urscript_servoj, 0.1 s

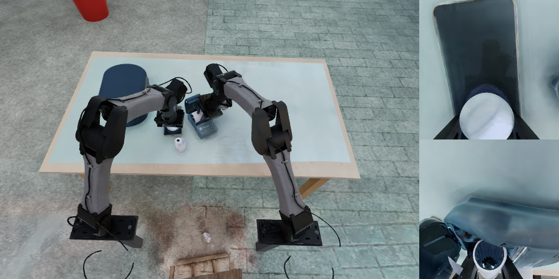R joints 29 140 124 -59 -22 87, 437 3 57, 2 45 -89, -83 -49 -27, 25. L joints -27 124 91 -46 -5 -25, 413 122 26, 22 1 -98, -3 -100 -1, 55. Camera -132 -27 843, 51 -1 -86, 2 -100 2
servoj([0.5008, 2.4457, 2.1657, -1.0259, -0.3892, 1.5198]) # right
rq_move(185) # right
servoj([-0.4706, 2.1562, 1.5949, -0.8038, -0.0948, -0.4373]) # left
rq_move(103) # left

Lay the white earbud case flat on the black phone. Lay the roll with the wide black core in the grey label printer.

servoj([0.4996, 2.4659, 2.1653, -0.9824, -0.3886, 1.5079]) # right
rq_move(202) # right
rq_move(119) # left
